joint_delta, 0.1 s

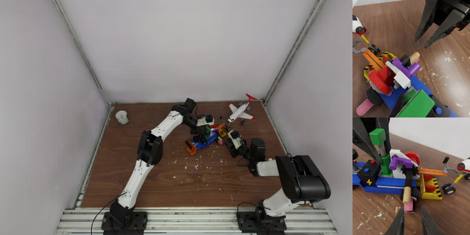R joints 0 92 22 46 -31 -19, 370 -214 77, 77 52 -37, 59 -80 9, 26. L joints -33 150 141 -58 48 61, 422 -103 96, -17 -77 -62, -98 22 0, 22. Camera -110 37 879, 64 3 -77, 1 -100 -4

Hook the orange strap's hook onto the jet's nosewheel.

R407491514414362407501 L500488480515500492478
